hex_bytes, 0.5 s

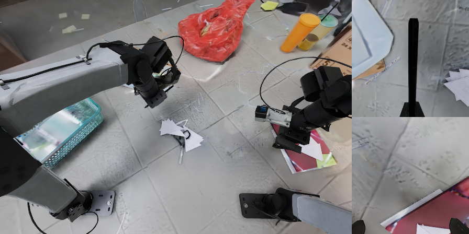R 349 459 155, 2 100 1, 45 -2 89, 92. L -75 457 292, 7 97 24, 61 15 -78, 7. Camera 558, 0 90 43, 100 0 0

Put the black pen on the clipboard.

B596DF7DB8007D36F50008B555889B893868AE3F6C
